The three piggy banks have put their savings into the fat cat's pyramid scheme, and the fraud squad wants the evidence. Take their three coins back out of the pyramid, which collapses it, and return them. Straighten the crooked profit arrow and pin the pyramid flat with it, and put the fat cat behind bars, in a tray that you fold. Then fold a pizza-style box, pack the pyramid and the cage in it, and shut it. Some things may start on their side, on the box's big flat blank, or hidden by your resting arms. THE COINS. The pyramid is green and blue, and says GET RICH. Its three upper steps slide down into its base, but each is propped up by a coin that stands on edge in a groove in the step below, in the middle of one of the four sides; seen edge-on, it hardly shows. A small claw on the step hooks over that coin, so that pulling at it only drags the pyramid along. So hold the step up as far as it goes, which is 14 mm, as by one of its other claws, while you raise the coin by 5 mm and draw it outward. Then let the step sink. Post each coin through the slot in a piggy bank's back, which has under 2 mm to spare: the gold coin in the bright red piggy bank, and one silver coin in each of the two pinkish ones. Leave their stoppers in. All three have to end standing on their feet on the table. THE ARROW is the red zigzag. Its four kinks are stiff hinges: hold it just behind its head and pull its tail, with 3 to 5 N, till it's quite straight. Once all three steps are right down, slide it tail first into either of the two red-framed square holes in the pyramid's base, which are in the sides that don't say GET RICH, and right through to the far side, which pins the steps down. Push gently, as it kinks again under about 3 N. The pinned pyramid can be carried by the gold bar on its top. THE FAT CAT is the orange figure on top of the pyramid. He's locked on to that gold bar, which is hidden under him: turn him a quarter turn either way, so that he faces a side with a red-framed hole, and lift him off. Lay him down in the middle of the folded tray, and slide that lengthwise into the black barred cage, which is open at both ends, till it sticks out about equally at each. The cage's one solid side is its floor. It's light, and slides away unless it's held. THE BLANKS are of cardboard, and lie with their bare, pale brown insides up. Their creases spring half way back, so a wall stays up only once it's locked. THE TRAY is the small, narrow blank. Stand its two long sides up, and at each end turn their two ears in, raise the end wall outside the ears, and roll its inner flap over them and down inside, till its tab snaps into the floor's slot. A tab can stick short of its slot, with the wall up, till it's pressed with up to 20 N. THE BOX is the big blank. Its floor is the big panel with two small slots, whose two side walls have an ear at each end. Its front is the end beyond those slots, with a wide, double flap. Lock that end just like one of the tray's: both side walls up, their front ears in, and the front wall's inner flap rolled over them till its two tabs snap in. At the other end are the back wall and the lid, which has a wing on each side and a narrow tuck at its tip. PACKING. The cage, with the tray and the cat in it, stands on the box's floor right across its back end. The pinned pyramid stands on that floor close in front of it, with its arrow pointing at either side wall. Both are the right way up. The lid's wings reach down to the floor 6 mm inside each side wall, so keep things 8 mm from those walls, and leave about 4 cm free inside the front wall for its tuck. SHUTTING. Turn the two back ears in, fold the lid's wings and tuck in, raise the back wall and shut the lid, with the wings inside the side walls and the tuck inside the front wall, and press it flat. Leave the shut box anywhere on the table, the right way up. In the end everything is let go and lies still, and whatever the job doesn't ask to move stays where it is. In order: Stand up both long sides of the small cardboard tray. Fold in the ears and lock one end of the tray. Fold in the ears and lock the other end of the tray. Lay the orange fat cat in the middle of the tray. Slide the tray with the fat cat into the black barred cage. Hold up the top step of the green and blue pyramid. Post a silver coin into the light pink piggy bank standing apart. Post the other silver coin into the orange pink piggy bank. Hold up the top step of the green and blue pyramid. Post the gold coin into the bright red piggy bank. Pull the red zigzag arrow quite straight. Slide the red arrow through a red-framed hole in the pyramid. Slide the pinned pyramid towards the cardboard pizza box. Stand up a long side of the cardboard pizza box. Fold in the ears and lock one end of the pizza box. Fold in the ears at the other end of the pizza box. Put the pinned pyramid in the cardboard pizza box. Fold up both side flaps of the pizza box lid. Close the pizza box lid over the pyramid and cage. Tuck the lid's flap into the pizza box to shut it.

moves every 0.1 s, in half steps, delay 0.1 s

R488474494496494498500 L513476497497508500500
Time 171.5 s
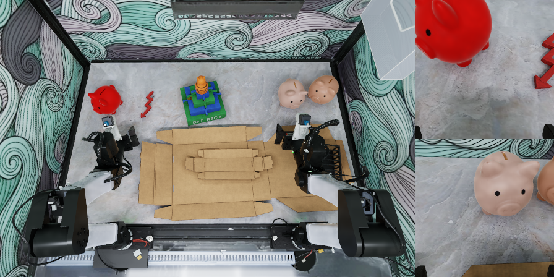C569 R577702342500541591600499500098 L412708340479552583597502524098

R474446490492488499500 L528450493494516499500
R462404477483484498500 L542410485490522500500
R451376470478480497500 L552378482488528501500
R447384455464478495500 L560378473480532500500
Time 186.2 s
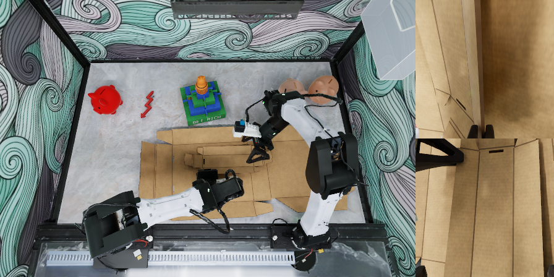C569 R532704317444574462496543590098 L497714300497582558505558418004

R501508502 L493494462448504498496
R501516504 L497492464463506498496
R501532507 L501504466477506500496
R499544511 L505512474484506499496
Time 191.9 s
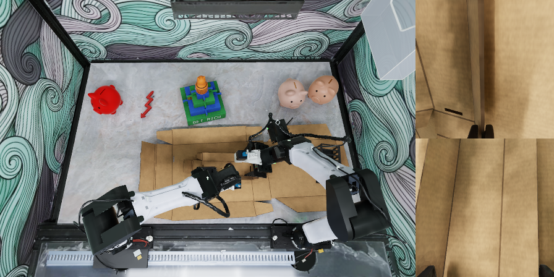C569 R533717309442581498497500600083 L496715296497592539499539408004

L504500499498490494497
L504500499498490494497
L503500500498490494497
L504500499498490494497
R503500498 L504500499498490494497
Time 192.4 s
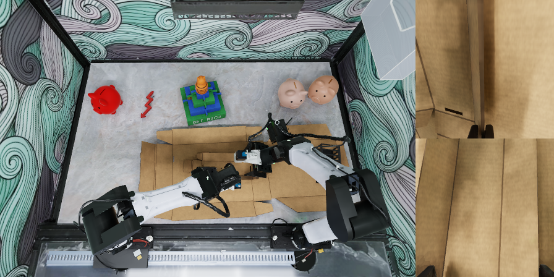C569 R533717309442582498497500600083 L496715296497592539499539408004

R503500498 L506500501498490494497
L506500501498490494497
R503500498 L506500501498490494497
R503500498 L506500501498490494497
R502500496 L506500501499490493497
L506500501499490493497
L506500501498490494497
R502500496 L503500500498490494497
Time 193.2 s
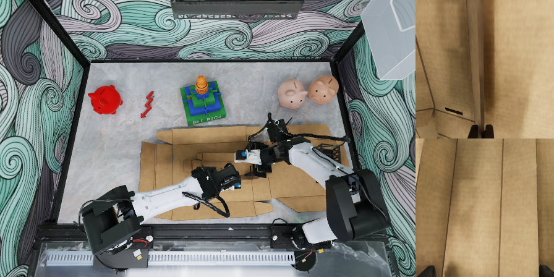C569 R533717309443582499498500600083 L496715296497592539499539408004

R502498496 L503500500498490494497
L504500499498490494497
R502498496 L504500499498490494497
L504500499498490494497
R502498496 L504500499498490494497
R500498497 L506500501498490494497
L506500501498492494497
L506500501498492494497
L506500501498492494497
R500490510474500502500 L504500499498492494497
R500482520450502501500 L504500499498492494497
R497476532430504501500 L503500500498492494497
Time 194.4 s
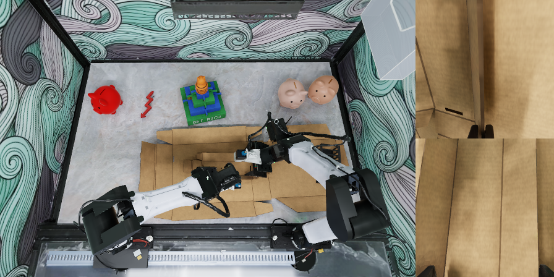C569 R533716310444583491498509600083 L496715296497592539500539408004

R499476531422506505500 L503500500498492494497
R500490503434502506516 L503502500498492494497
R500504477445500507516 L503500500498494494497
R498508458465500507509 L503500500498494494497
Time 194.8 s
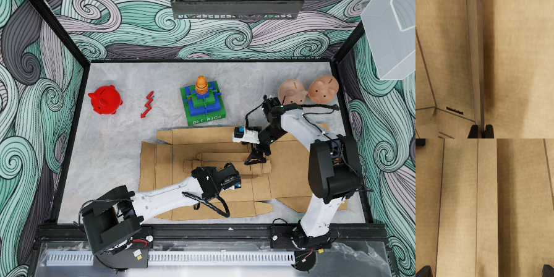C569 R533715315445577467502541591098 L496715296497592539500539408004

R495506464485500509500 L504502499496494495497
R492502471497500510500 L503502500496494495497
R493498468502500509500 L504500499498494494497
R500500500500500500500 L504502499498494494497
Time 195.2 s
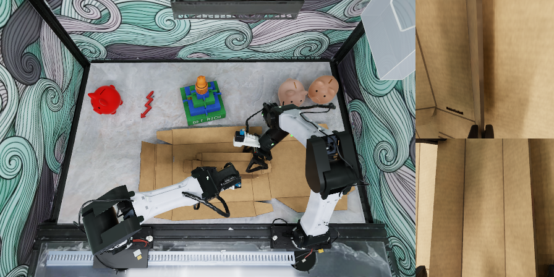C569 R534715310445573460502550587098 L496715296497592539500539408004

R500500500 L503502500496494495497
R496502518 L503502500496494495497
R497506512 L504500499498494494497
R497508510 L503502500496494495497
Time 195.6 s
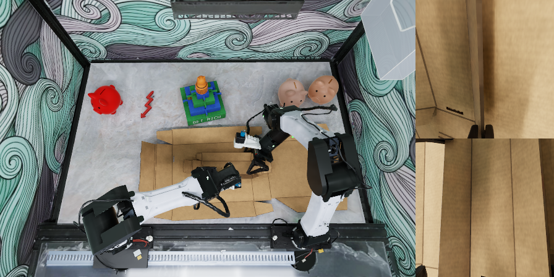C569 R534714308445573459503550586098 L496715296497592539501539408004

R499508511 L503502500496494495497
R494504505508498504500 L504500499498494494497
R490498500516498508500 L504502499496494495497
R488498494520498510500 L503502500496494495497
R485494497527498512500 L503502500496494495497
R487500500537498509500 L504502499498494494497
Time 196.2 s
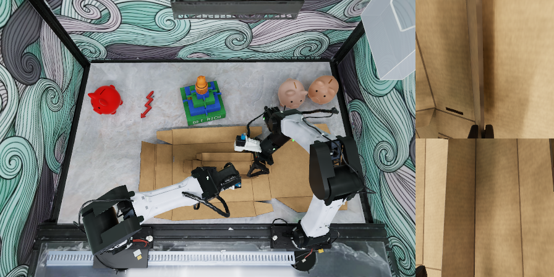C569 R534714306445574462502547588098 L496715296497592539500539408004

R489510499545498506500 L504502499498494494497
R490516500554498504500 L503500500498494494497
R489518506558498503500 L503502500498492494497
R490520513558500503500 L503502500498492494497
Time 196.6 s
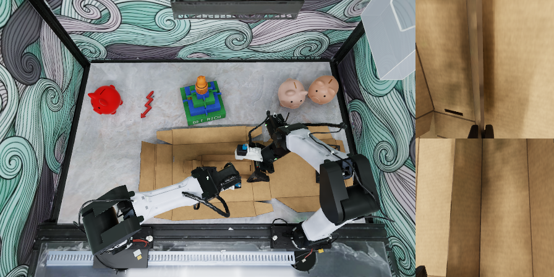C569 R534715302444580480500525597098 L496715296497592539500539408004

R489518519558500503500 L503502500498492494497
R490514523545500503500 L503502500498492494497
R490508533530500502488 L503500500498492494497
R491504537517500502488 L503502500498492494497
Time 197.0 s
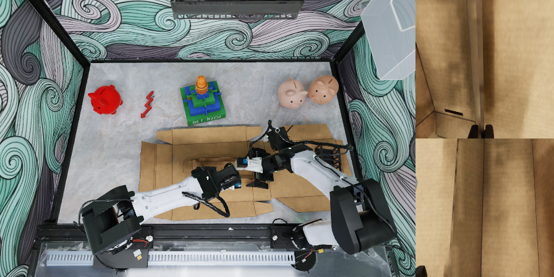C569 R534718301444583497500504600093 L496715296497592539500539408004

R491504535511500504493 L503502500498492494497
R491504525506498505500 L503500500498492494497
R490502523506498505500 L503502500498492494497
R492500522506498505500 L503502500498492494497
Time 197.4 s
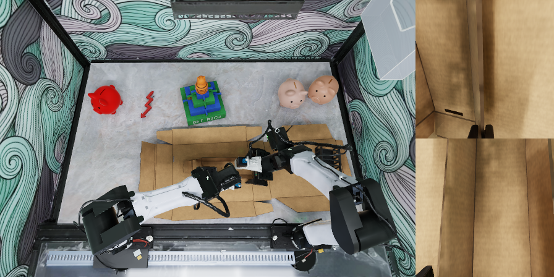C569 R534718302444583498500503600087 L496715296497592539500539408004

R492500522506498505500 L503502500498492494497
R490500520506498505500 L503502500498492494497
R492500522506498505500 L503502500498492494497
R492500522506498505500 L503502500498492494497
R492500522506498505500 L503502500498492494497
R490498520506498505500 L503502500498492494497
R490498520506498505500 L503502500498492494497
R492498519506498505500 L504502499498492494497
R492496519506498505500 L504502499498492494497
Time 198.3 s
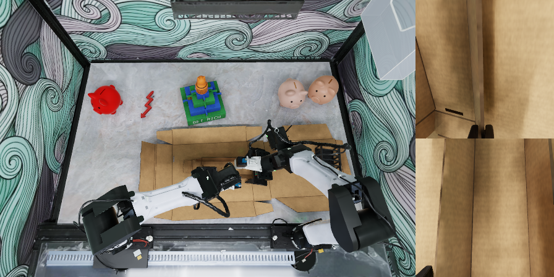C569 R534719303444583498500503600087 L496715296497592539500539408004

R492496519506498505500 L503502500498492494497
R492496516506498505500 L503502500498492494497
R492496516506498505500 L503502500498492494497
R492496516506498505500 L504502499498492494497
R492496516506498505500 L504502499498492494497
R492496516506498505500 L503502500498492494497
R492496516506498505500 L502502499496494495497
R493494513505498504500 L502502499496494495497
R493494511 L503502498496494495497
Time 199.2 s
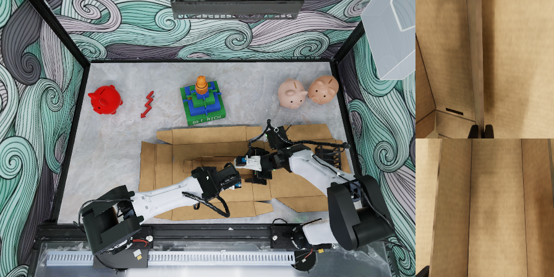C569 R534719304444583499500502600087 L496715296497592539500539408004

R493494508 L504502499496494495497
R495494506 L503502500496494495497
R496496505 L503502500496494495497
R496496505 L503502498496494495497
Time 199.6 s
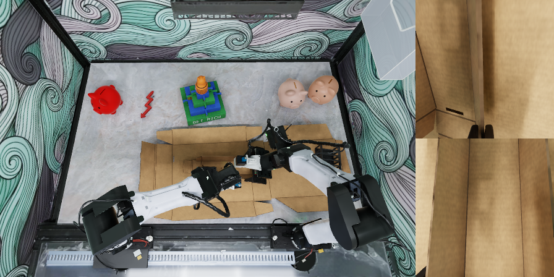C569 R533719304444583499500501600087 L496715296497592539500539408004

R496496505 L503502498496494495497
R496496505 L502502499496494495497
R496496505 L504502499496494495514
R496496505 L503502498496494495506
R496496505 L503500500499494496500
R496496505 L498498507503494498500
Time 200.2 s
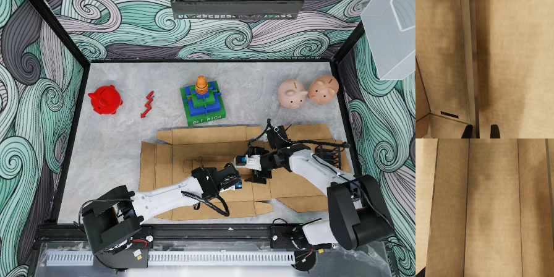C569 R533719304443582499499501600087 L497716295499593536501536407009

R498498504 L498498507504494499500
R498498504 L498498507504494499500
R498498504 L498498507504494499500
R497498502 L498498507504494499508
R497498502 L498498507504494499508
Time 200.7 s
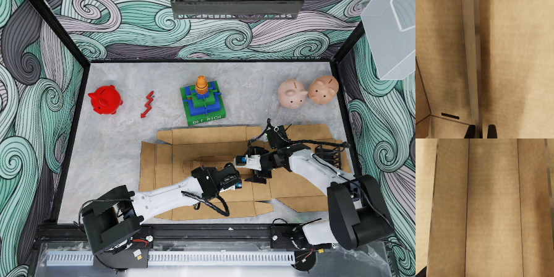C569 R533719304443582499499501600087 L497716295499593536502536407011

L496498508504494499505
L496496511506494501500
L496496511506494501500
L496496511506494501500
R502496503498502501484 L497466502507494499500
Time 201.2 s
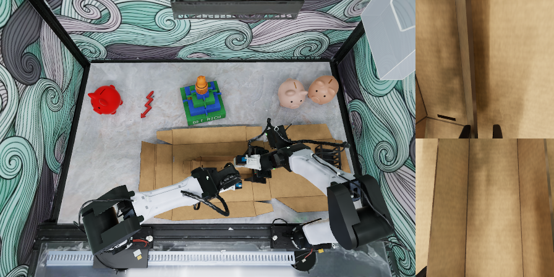C569 R533718305443582499499500600087 L497716294500594535502535406016

R504494505497502500484 L498438494509492498500
R502494506497500500475 L485426497500496490512
R503496508497500500483 L470420503489502483512
R506506508500502497491 L449436532473508462534
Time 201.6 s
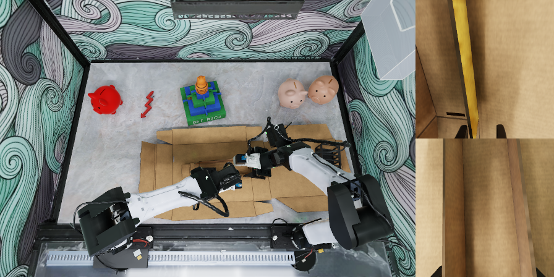C569 R532717306441581499498500600056 L496710293502595532504532405027

R506516505502502499500 L427464559460512452528
R506522498 L428486564459518451533
R508528491498502497500 L455490553465526449519
R509522488 L488484530477530454517
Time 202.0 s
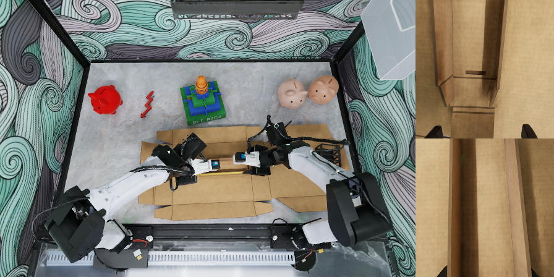C569 R532718307441581500499498600056 L480708304521597510513508401072

R509518488494502495500 L502482516483528462507
R509514488495502494500 L509488505492522476500
R509514488495502494500 L511488504498516484500
R510514490496502495500 L511484507503510490500
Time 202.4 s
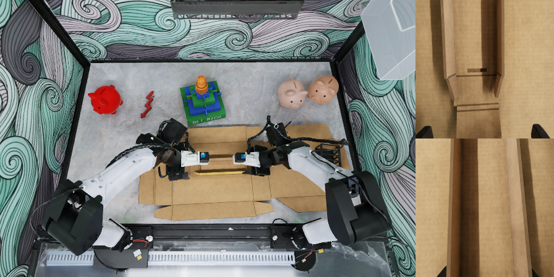C569 R532718307441581500499499600056 L480708304536593499503498400079

R510514490496502495500 L509484511505504494500
R510514490496502495500 L505486514506502498500
R509514488496502495500 L504486515506500498500
R509514488495502494500 L504486515506500498500
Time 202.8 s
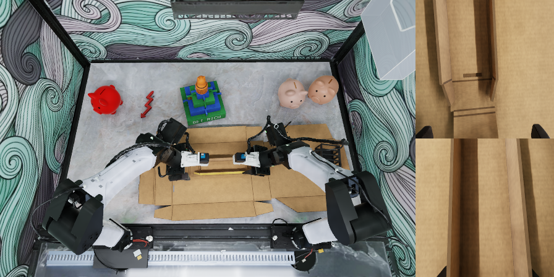C569 R532718307441581500499499600056 L480708304537593498501497400079

R509514488495502494500 L504486515506500498500
R510514490495502494500 L504486515506500498500
R510514490496502495500 L504486515506500498500
R510514490496502495500 L504486515506500498500
R510514490496502495500 L504486515506500498500
R510514490496502495500 L504488515506500498500
R509514488495502494500 L501490512
R509514488495502494500 L499494508
R509514488495502494500 L499496506
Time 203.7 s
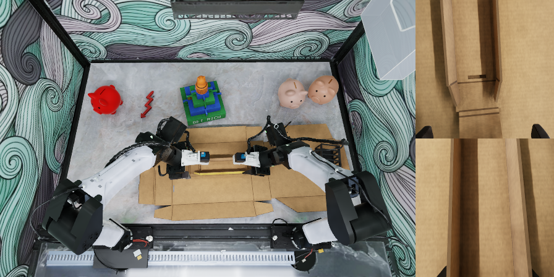C569 R532718307441581500499499600056 L481707305538593499501499400079

R510514490496502495500 L499496506
R511514491496502495500 L501496504
R510514490496502495500 L500496503
R509514488496502495500 L500496503
R509514488496502495500 L500496503
R509514488496502495500 L500496503
R509514488495502494500 L500496503
R509514488495502494500 L500496503
R510514490495502494500 L500496503
R511514491496502495500 L505510506504496499500
R511514491496502495500 L509522508506494501500
R508514491496502495500 L511534507504494502500
R508514491496500495500 L508544504502492503500
R508514491496500495500 L506548498499492506500
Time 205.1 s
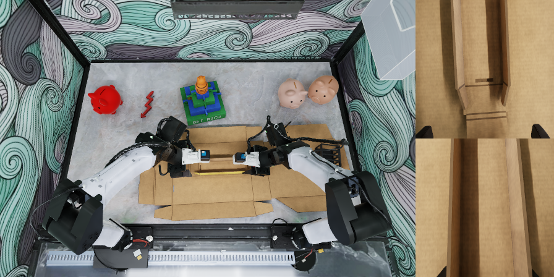C569 R532718307441581500499499600056 L482707307540592503502502400079

R510514490496500495500 L505544496498494507500
R508512491 L505538496498494504500
R508512491 L505536496498496504500
R508512491 L505536494495496504500
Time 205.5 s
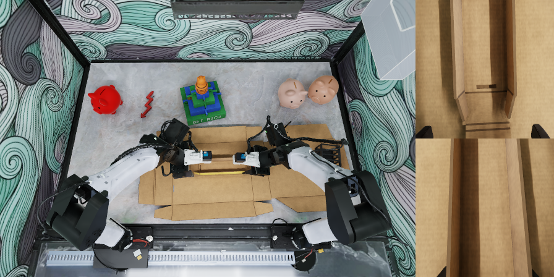C569 R532718307441581500499499600056 L483711308539592503504502400079

R508512491 L504534492495496504500
R508512491 L501534492495496504500
R508512491 L501532492498496504500
R508512491 L500530490496496505500
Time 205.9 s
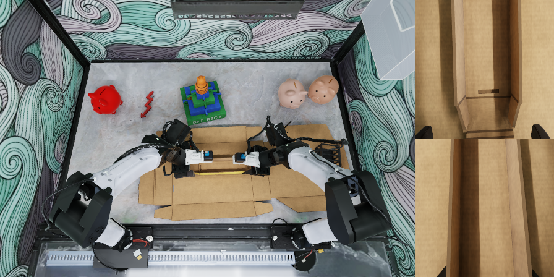C569 R532718307441581500499499600056 L484712308539592503504502400079

R507510492 L499528488496496505500
R506506495 L497524490496496505500
R505504496 L495524491496496505500
R505504496 L494524489496498505500
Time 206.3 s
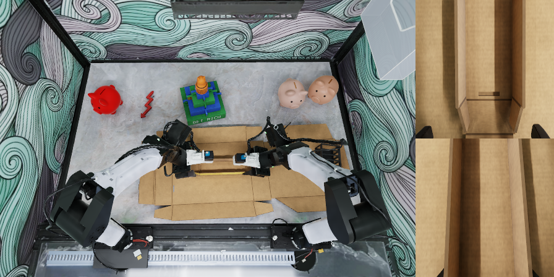C569 R532719307441581500499499600056 L485713308540592503505501400079

R505504496 L494524489496498505500
R505504496 L494524489496498505500
R505504496 L494524489496498505500
R505504496 L494524489496498505500
R505504496 L494524489496498505500
R505504496 L495520491496498505500
R505504496 L498512494
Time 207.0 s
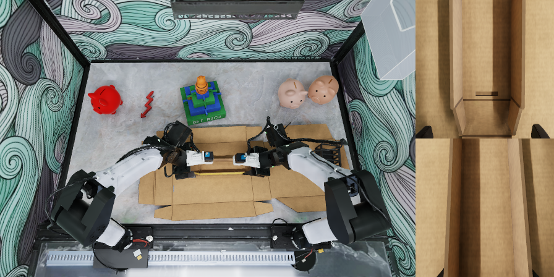C569 R532719307441581500499499600056 L484715307538592502505500400079

R505504496 L499504498
R503502498
hold
hold
